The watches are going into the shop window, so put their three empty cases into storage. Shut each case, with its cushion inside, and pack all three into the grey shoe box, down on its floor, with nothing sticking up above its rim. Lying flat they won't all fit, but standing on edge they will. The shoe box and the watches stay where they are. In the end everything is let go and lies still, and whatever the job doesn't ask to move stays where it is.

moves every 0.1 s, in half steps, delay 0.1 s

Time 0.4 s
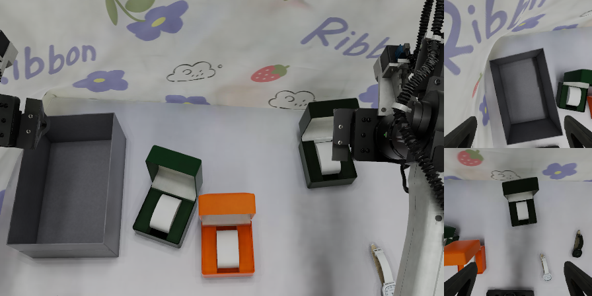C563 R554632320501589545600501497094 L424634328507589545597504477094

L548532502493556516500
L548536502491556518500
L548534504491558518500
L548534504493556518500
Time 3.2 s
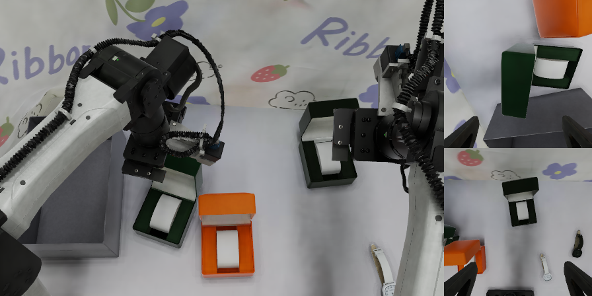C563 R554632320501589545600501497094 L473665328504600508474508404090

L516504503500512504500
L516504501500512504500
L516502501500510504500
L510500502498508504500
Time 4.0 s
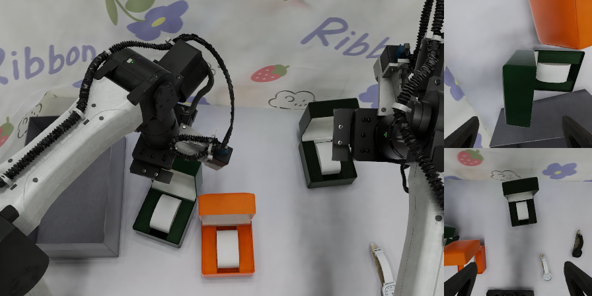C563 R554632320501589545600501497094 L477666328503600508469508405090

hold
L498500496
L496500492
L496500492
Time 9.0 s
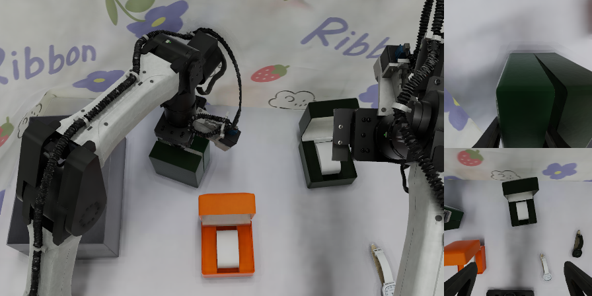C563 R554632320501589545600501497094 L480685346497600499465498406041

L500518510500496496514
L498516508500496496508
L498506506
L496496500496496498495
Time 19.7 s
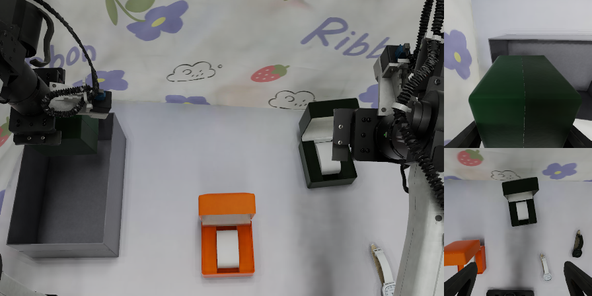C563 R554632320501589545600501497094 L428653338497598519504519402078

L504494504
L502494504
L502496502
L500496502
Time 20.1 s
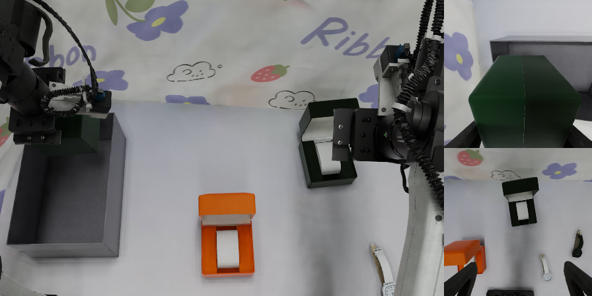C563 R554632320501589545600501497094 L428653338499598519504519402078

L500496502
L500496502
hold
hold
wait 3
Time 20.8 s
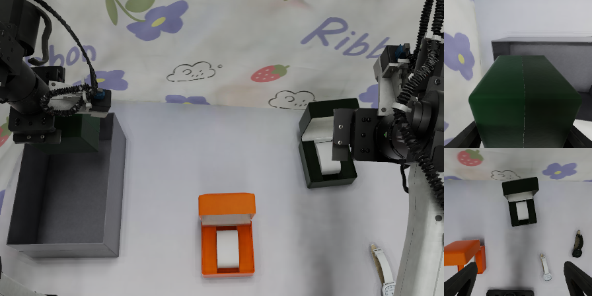C563 R554632320501589545600501497094 L428652339499598520504520402078

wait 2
R486510497498484494500 L500508502
R470520493496470490500 L500514506
R459528490493456484500 L500522508498498502490
R453526488495448480500 L500530506
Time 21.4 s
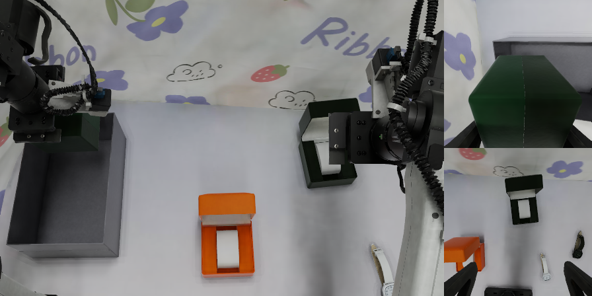C563 R550636319498591541600500507094 L428652340499598521504522402078

R455520488499448478500 L502538504494496502490
R457518488499448478500 L502544502492496502490
R459520490499448478500 L500546500492496502490
R461522490499450478500 L500548502492496502490
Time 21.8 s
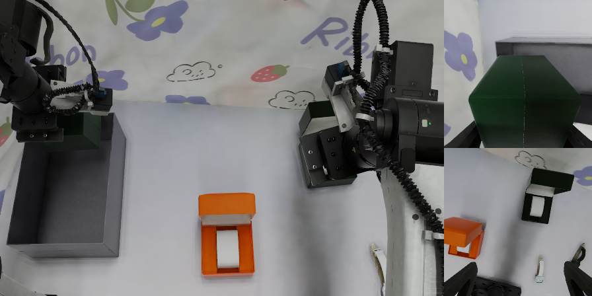C563 R543640317494593537595494530094 L428654340499598522505522403078

R459524490499450480500 L500548502492496504490
R459522488499450480500 L500546504494496504490
R459522490499450480500 L502552504492498504490
R459522490499450480500 L502558504492498504490
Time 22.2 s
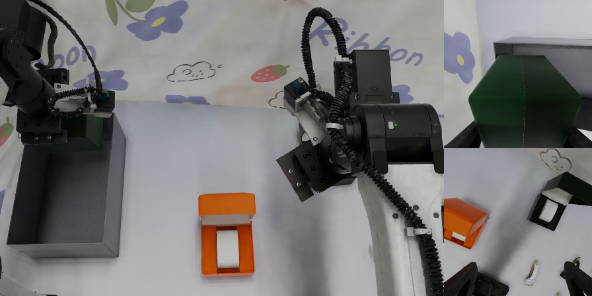C563 R536645316493594532584488553094 L429657341499598522506522403078

R459524490499450480500 L504562504490498504490
R461524490497452482500 L504564504490498504490
R461526490497452482500 L504564504490498504490
R461528490497452482500 L504568504490498504490
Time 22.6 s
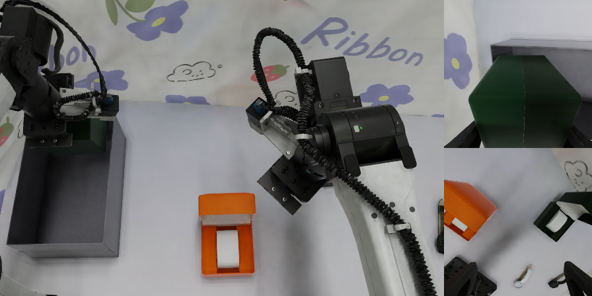C563 R527649313493596528565484575094 L429662342499598522506522403078

R460532492495450480500 L504572502488498505490
R460534492493450480500 L504574504488498505490
R458534496493452480495 L504576504486500505490
R460536496495452480495 L504576504486500505490
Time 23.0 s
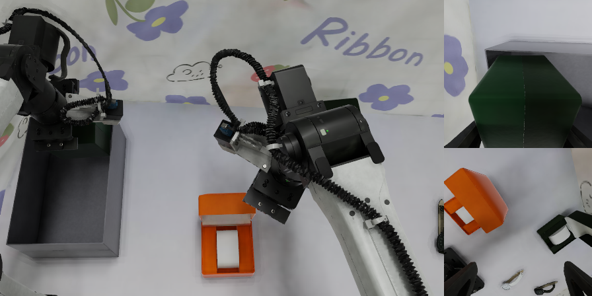C563 R520653312494597523543482589092 L430667343499598521506521402078

R454536496497454480500 L504576504488500505490
R450536496499454480500 L504576502488498505490
R450536492501460482500 L502572502490498504490
R460532492501468486500 L502566502490498504490
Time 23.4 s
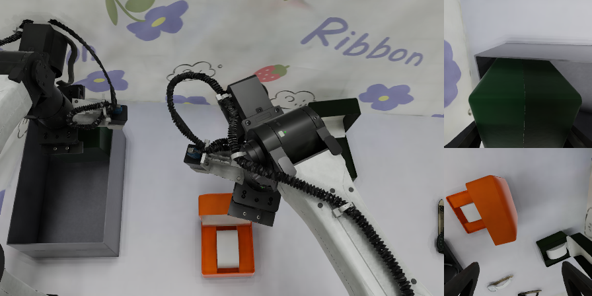C563 R512658310496598520522481596089 L430673343499598519506519402078

R470528491501474488500 L502560502490498504490
R480520495502482490500 L502554500490500504490
R482520495500484490500 L502556500492500504490
R484518495500486490500 L502558498492500504490
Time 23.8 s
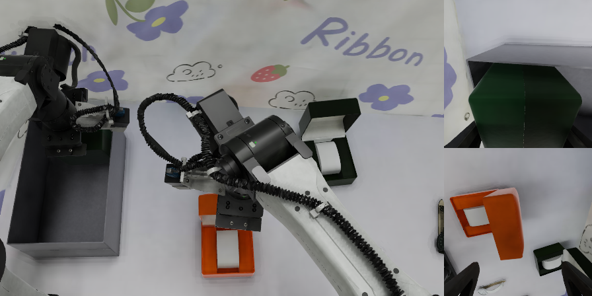C563 R507661309497598521509480598089 L430675344499598518506518402078

R486518495500486492500 L502558498490500504490
R488518495500488492500 L502556498490500504490
R490516492500488492500 L502558498490500504490
R490516492498488492500 L502560496490500504490
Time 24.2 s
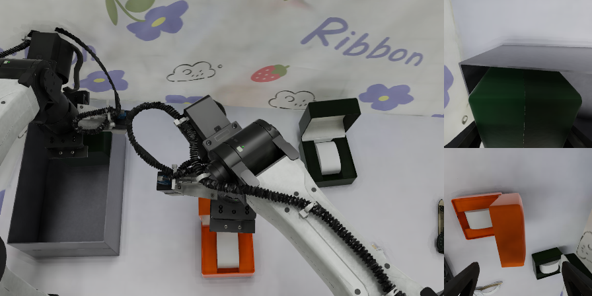C563 R504663308497598521503479598089 L430678344499598518506518402078

R492516492498490492500 L502558494490500504490
R498514494498492492500 L502552494490500504490
R500512496498494492500 L502546494490500504490
R504510496498496494500 L502544494490500504490
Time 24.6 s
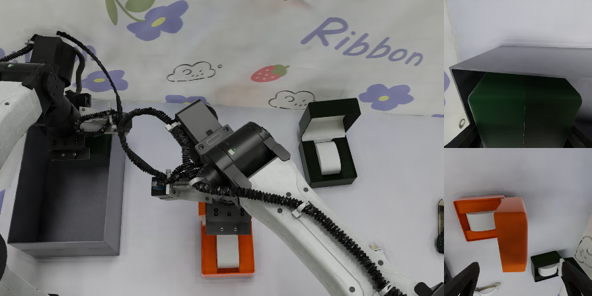C563 R502663308497598521499479598089 L430680344499598518506518402078

R504510496500496494500 L502544494490500504490
R504508496500496494500 L502544494490500504490
R504508496500496494500 L500536494490500504490
R504504498 L496520492494498504490
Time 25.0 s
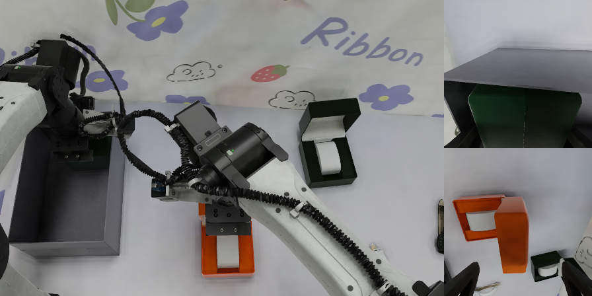C563 R502664308498598521498479598089 L431683344499599516505516401078

R504504498 L494510492494498502490
R502504498 L496510492
L496510492
L496510492
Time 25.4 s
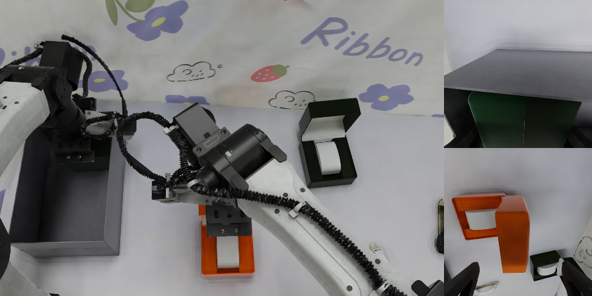C563 R502665307500598521497479598089 L431684344499599516506516401078

L496510492
L498510492
R500516500 L497510484494500502514
R500532502 L499508478492500502513
R498540504 L497500470490500502511
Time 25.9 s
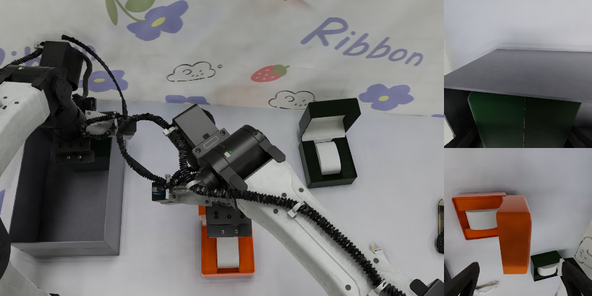C563 R503666307500598520497480598089 L431685344498599516506516401084

R494536510504500502500 L496484466488500501500
R491526512508502504483 L498462458486500501500
R491520512508502506483 L498442448482500501500
R491510512506502506472 L499414446482500499500
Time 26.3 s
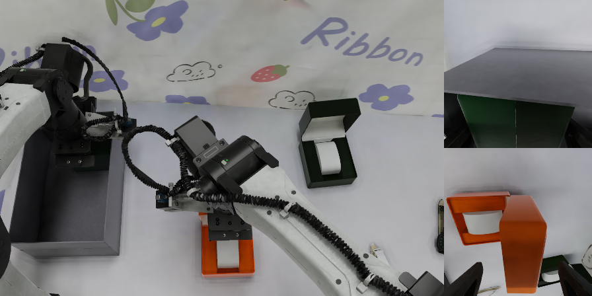C563 R503673307502598519496481598077 L431685343497599514506514401090

R493504512506502506481 L502392448486502499500
R494498510506502506490 L502398454490504498500
R496500506504502504481 L496394458494504498500
R498498506502502504481 L490388462498504496500
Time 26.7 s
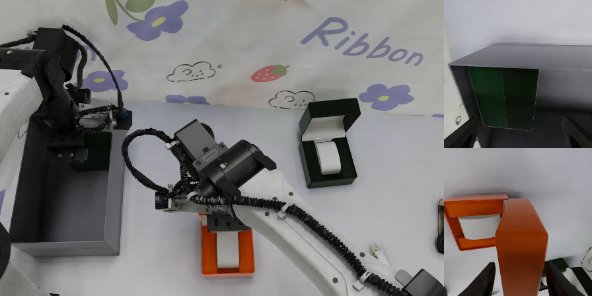C563 R503675307501598520496480598050 L431675341497599510506510401090

R498496506504502504489 L490398468
R498496504502502504484 L484414459500504496500
R498498504502502504484 L477430445496504496500
R498506502504502504484 L475434443496504494500
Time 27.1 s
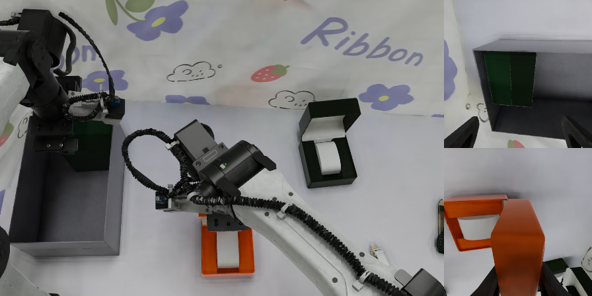C563 R503675307501598520496480598039 L429666341497599510506510401090

R498516500506502504490 L480432449500504494500
R498522506512502503490 L488436455502506494500
R497528512514502501490 L496442458502506494500
R495530524516502499490 L500448466502506494500
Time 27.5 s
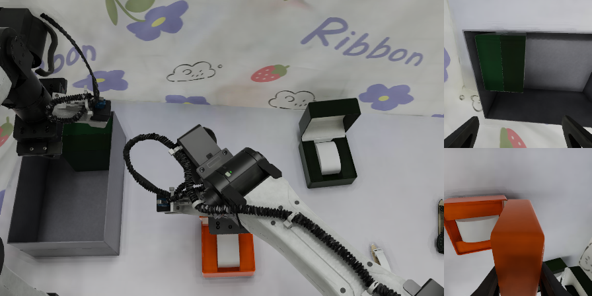C563 R503675307499597525496475597039 L425663337496600508507509401090

R496532534514504499490 L505454470502506494500
R499532524502498498490 L507456472504504494500
R501530514490494496490 L507458472504504492500
R501526522472494497490 L507458472504504494500
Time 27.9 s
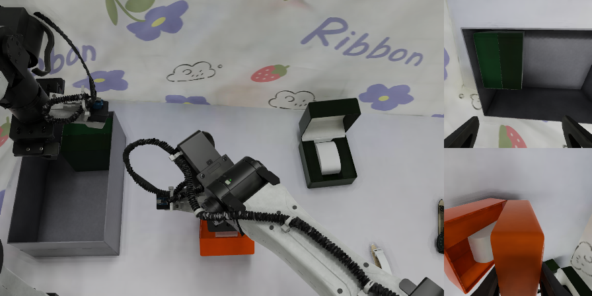C563 R502678312499595533496467594039 L424662337496600508506508401090

R503524530460496496490 L507458474504504494500
R500518538452498498490 L507462476502504494500
R498514536452498500490 L505476482500504494500
R498516536462500500490 L503494488
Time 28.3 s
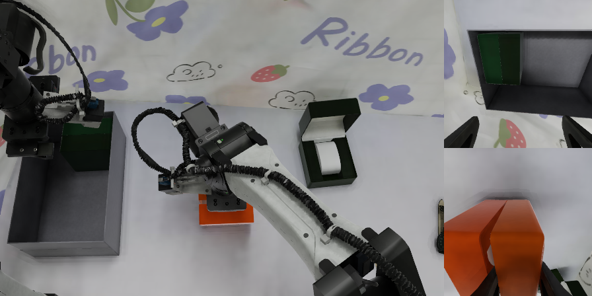C563 R502682319500599512496488599039 L425656334499599511505511401090

R496518540472502501490 L502504494
R495516528484502501490 L502506500
R497518520492502502490 L500504502
R497520514 L500504504
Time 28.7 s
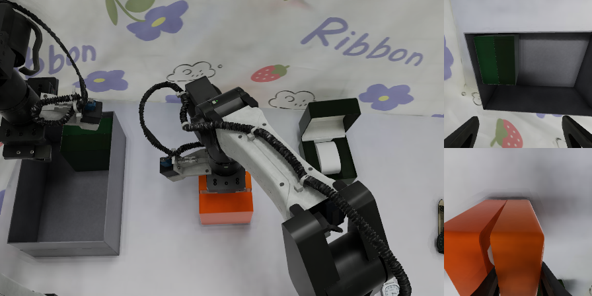C563 R502684322501600500495500600039 L425656333500600510504510401090

R499522512498502500490 L500504504
R500520510498502498514 L500504504
R502516508496502498509 L500504504
R502506504496502498500 L500504504
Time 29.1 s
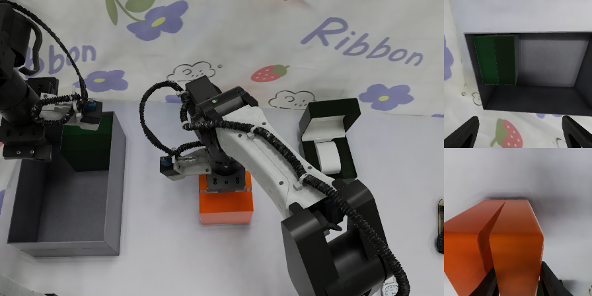C563 R501685323500600501495499600045 L425656333500600510504510401090

R508490492492502496500 L500504504
R508470494492502496500 L500504504
R508452496494502498500 L500504504
R506448496494504498500 L500504504
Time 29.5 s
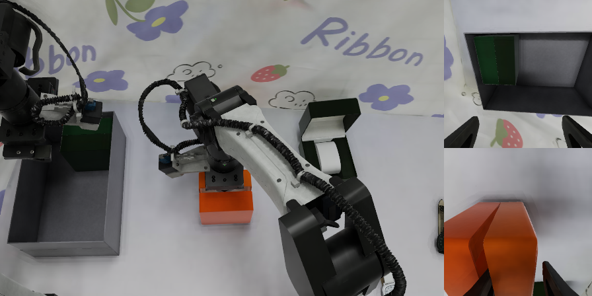C563 R501684325500600502495498600048 L425656333500600510504510401090

R506452496494504498500 L500504504
R509464478494504498500
R510476461494504498500
R510482447494502498509
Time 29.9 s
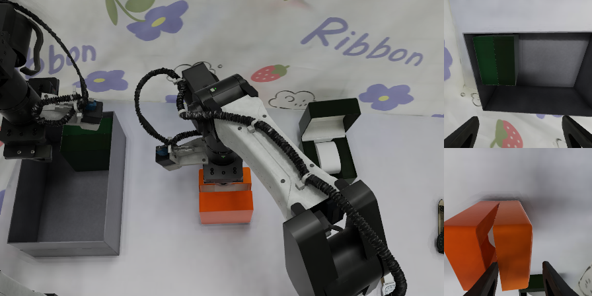C563 R500679325500600503495497600048 L425656333500600509504509400090

R513482439494504498509
R508484452494502498506
R504490466494504498500
R505496478494504498500
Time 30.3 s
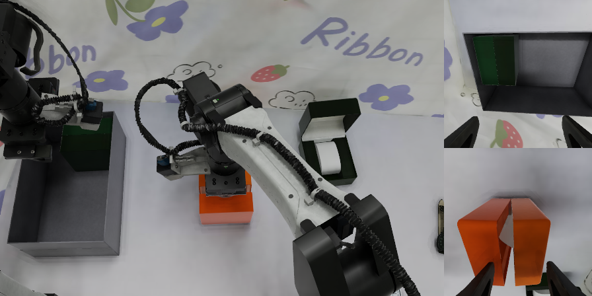C563 R501678320500600503495497600057 L425656333500600509504509400090

R505502482494504498500
R505502486496504498500
R504504492
R502506494
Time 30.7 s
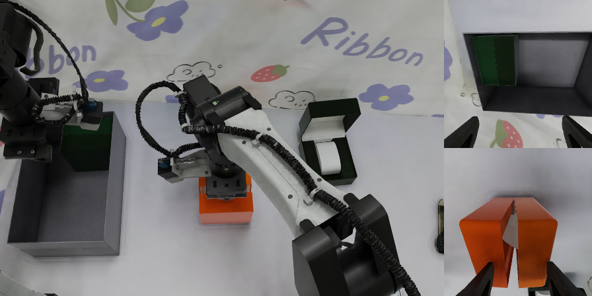C563 R502679319501600501496499600057 L425656333500600509504509400090

R500508496
R500514496
R502520494
R502524492
R502530492
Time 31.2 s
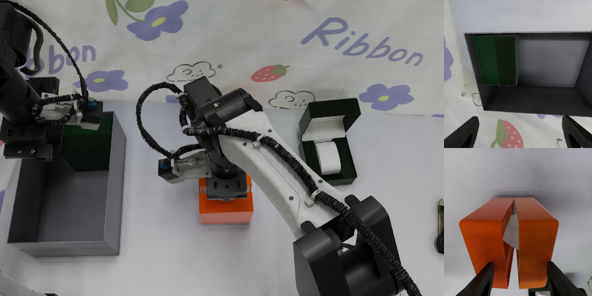C563 R502679319500600503496497600057 L425656333500600509504509401090

R502534492494504498488
R504538490492504496488
R503540486490504496481
R505540486488504497487
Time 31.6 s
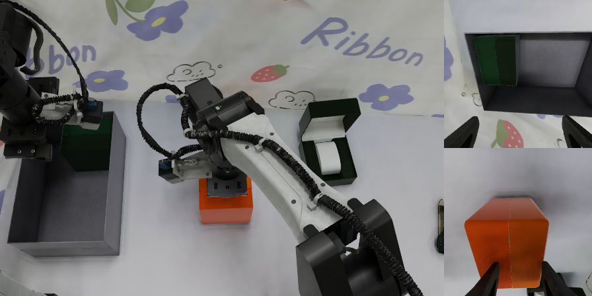C563 R502680319499600504496496600040 L425656333500600509504509401090

R505536486488504495492
R507534488488504495500
R507516488488504493500
R506502490490504492500
R506496492490504494500
R504488496492504494500
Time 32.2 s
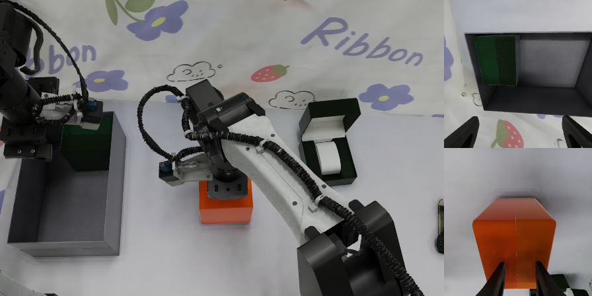C563 R502680318499600502496498600032 L425656333500600509504509401090

R502482500494504496500
R502476502496504496500
R504474498496504496500
R506476496496504496500
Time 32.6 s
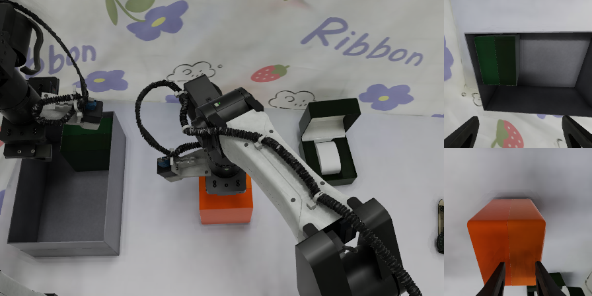C563 R501678320498600504496496600032 L425656333500600509504509401090

R508482492500504496520
R508486490506504496520
R507486488510504498532
R505484486516504499521
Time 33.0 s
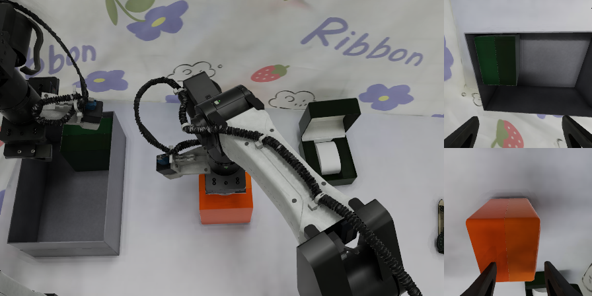C563 R501677320499600505496495600056 L425656333500600509504509401090

R501482488518504501532
R500482492520504501521
R500486496514504501511
R500488498510504502500
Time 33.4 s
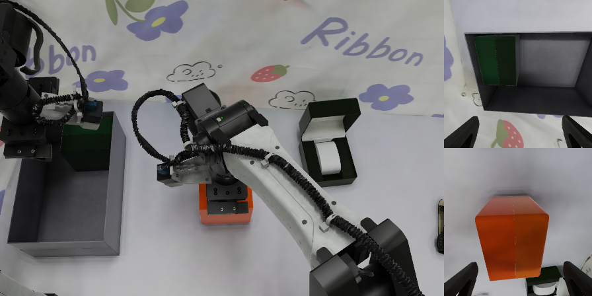C563 R502677318500599512495488599093 L425656333500600509504509401090

R500488500506504502500
R500488500504504502500
R500488498
R500488498
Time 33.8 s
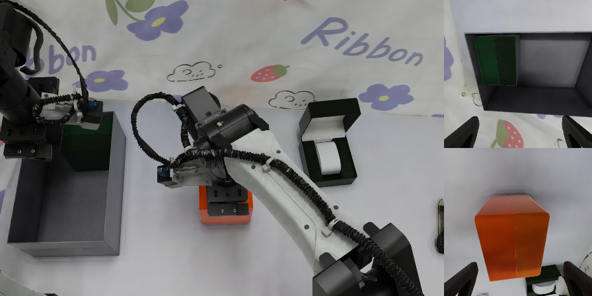C563 R502677318500599514495486599093 L425656333500600509504509401090

R500488498
R500492498
R498494498
hold
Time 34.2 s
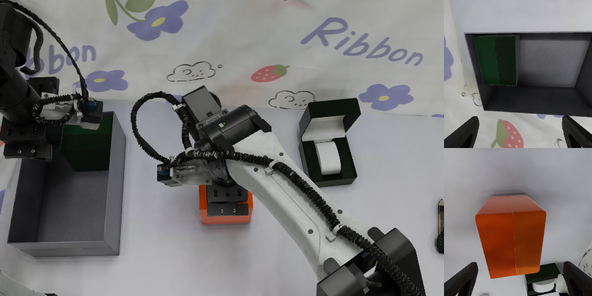C563 R502675318500599515497485599093 L425656333500600509504509401090

hold
hold
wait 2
R519476511498492500500
R537456522498486498500
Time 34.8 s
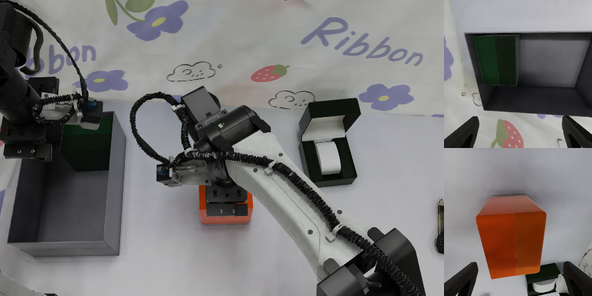C563 R502675318499599516497484599093 L425656333500600509504509401090

R547448524496482498500
R565462527492484496500
R573480525488484495500
R571490525486486497500
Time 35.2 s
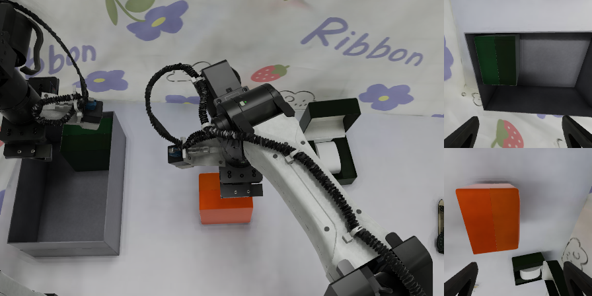C563 R509666325499598520494480598093 L425656333500600509504509401090

R567496529484486499500 L530504495502494500500
R561502529482486499500 L558508491504488500500
R561504529482486501500 L582512488506484500500
R561504529482486503500 L589510482508486500500
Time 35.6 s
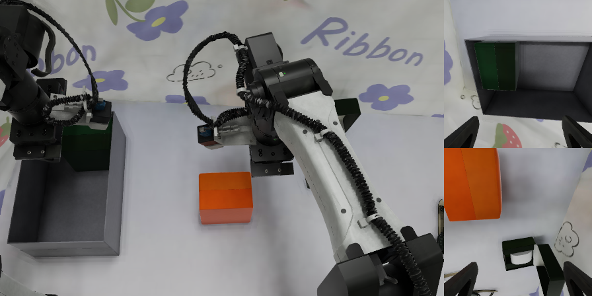C563 R522662333501598520493480598093 L432659333499600508506508401090

R559504527482486503500 L585502480512486499500
R559504527482488503500 L583498480512488499500
R539510514482488505500 L555494485510490500500
R539510516484488505500 L555496485510492498500
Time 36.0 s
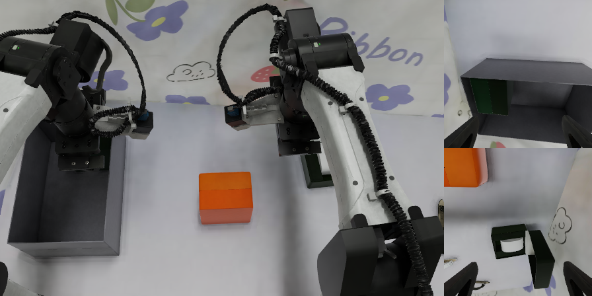C563 R531659340502598519491481598093 L445661330499600510508510401090

R543508522486488507500 L561500481508492498500
R556506535488490507500 L575504478508494500500
R543512524486492507500 L561500481508496498500
R539520522486492507500 L557504483506494498500
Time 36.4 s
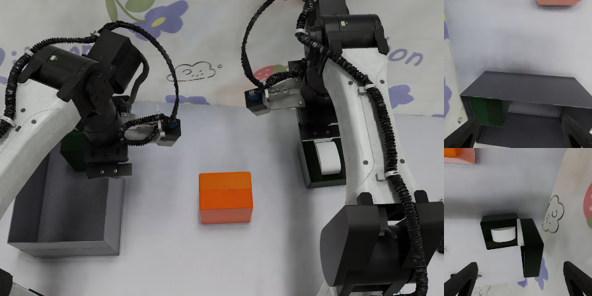C563 R540657346502598520490480598093 L456662327499599511508511401090

R539526522486492507500 L561508485506494500500
R550528534488494507500 L575512482504496500500
R543528524488496507500 L563512487
R531534517486494509500 L562512493504494500500
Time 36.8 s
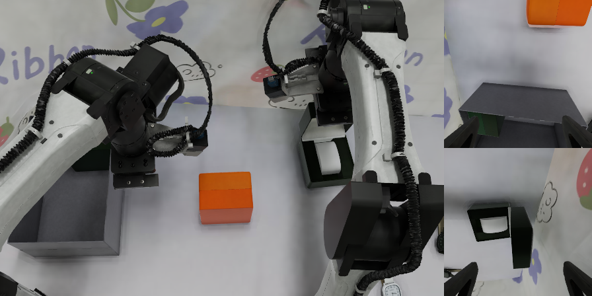C563 R547657353503598520490480597093 L467663323499599512507512401090

R522536509486494509500 L568506497508494498500
R525538513486494509500 L584502496510496498500
R520538507486496509500 L572500499510498496500
R516536505486496509500 L570504501508498496500
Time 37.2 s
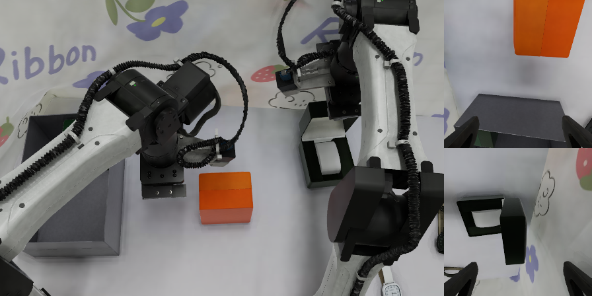C563 R552658356503598520490480598093 L478666321497599513507513401090

R512536501486494509500 L570508499508498496500
R512534503488494509500 L580510498508500496500
R512534499488496509500 L570508495506502496500
R510534498488496509500 L560512497506500496500
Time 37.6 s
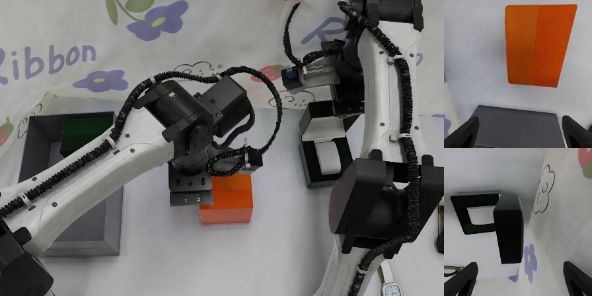C563 R555660358503598519490481598093 L488669319498599514505514401090

R508532500488496509500 L548512502506498496500
R508534502488496509500 L546514502506500496500
R506534502488496509500 L542512500506500496500
R504532496488498511500 L536508502506500496500
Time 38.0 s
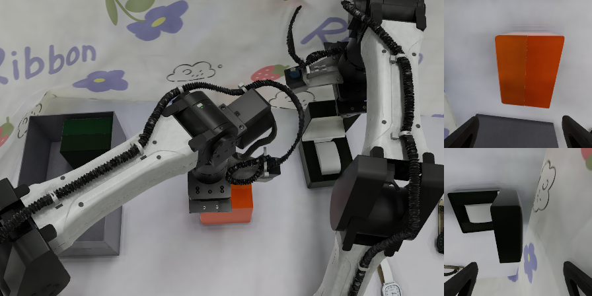C563 R556660359503598519490481598093 L495672317498599514505514401090

R502530494488496511500 L530506505506500496500
R502528494488496511500 L528506505
R500528494488496509500 L526506505
R500528494488496509500 L522502505
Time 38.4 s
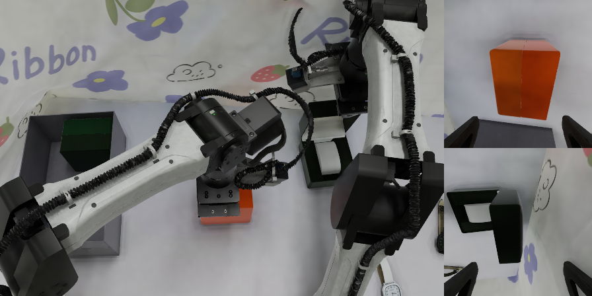C563 R556661359502598519490482598093 L498674317498599514505514401090

R500526492490498508500 L522502503504502498500
R498516494492498506500 L522504503
R498506494 L522504503
R496504496 L518500503
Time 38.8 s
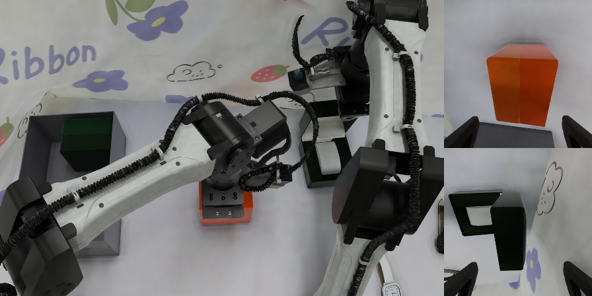C563 R557664358499599515489485598093 L499676316497599514504514401090

L514496505
L512494505
L512494507
L512494505
L510494506
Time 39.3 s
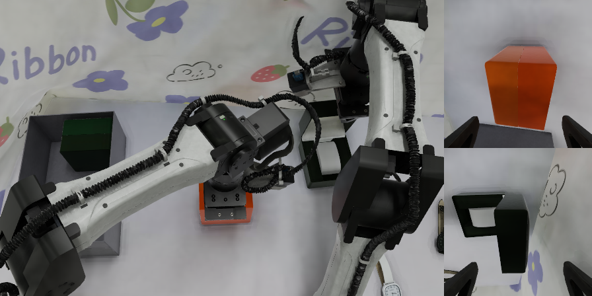C563 R556664358498599514489486598093 L500676316498599514504514401090

L506498504
hold
hold
hold
